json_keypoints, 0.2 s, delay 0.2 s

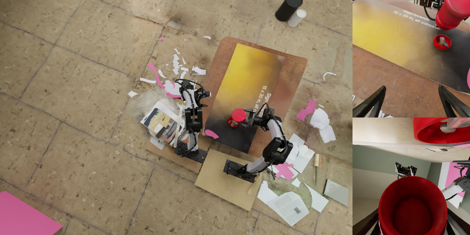R 350 -26 122, -2 98 -19, -98 -6 -20, 84. L 397 226 79, 30 -81 -51, -94 -35 0, 91. Camera -25 300 1239, 19 7 -98, 35 -94 0
{"right": {"points": [353.2, -143.7, 144.2, 401.4, -22.6, 132.6, 299.5, -29.1, 111.2]}, "left": {"points": [361.0, 322.6, 139.8, 344.7, 206.4, 79.1, 448.6, 244.9, 78.6]}}

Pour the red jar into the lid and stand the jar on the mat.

{"right": {"points": [330.8, -142.7, 155.7, 356.7, -18.6, 168.1, 323.2, -33.1, 91.1]}, "left": {"points": [361.0, 322.6, 139.8, 344.1, 206.1, 79.2, 448.9, 244.9, 78.5]}}
